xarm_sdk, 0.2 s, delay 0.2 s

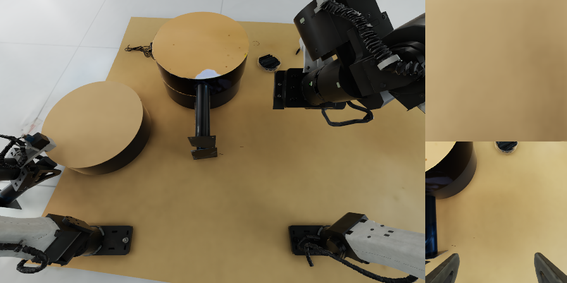R 289 -187 243, 52 -2 -86, -2 -100 1, 80. L 195 476 27, 30 -33 -90, -71 -71 2, 39. Camera 31 -14 572, 41 1 -91, 0 -100 -1
right.set_servo_cartesian([288.9, -187.5, 242.7, 179.6, -31.1, -1.0])
right.set_gripper_position(721)
left.set_servo_cartesian([195.1, 475.7, 27.0, 178.5, -26.4, -44.3])
left.set_gripper_position(352)

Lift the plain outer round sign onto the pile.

right.set_servo_cartesian([288.9, -187.5, 242.7, 179.6, -31.0, -1.0])
right.set_gripper_position(723)
left.set_servo_cartesian([212.4, 464.0, 62.0, 178.8, -32.5, -43.0])
left.set_gripper_position(0)
